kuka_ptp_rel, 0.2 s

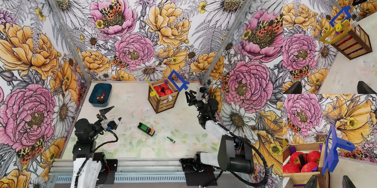R joints -8 75 34 41 -31 7, 402 -273 255, 92 39 0, 39 -92 -10, 36. L joints 4 24 30 -11 47 51, 209 198 295, 73 -69 -4, -48 -46 -75, 77. Camera -138 63 879, 64 -1 -77, 0 -100 1

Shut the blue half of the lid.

R: PTP_REL {A1 -0.06, A2 0.03, A3 0.10, A4 -0.14, A5 -0.20, A6 -0.13}
R: GRIP(36.3)
L: GRIP(76.6)
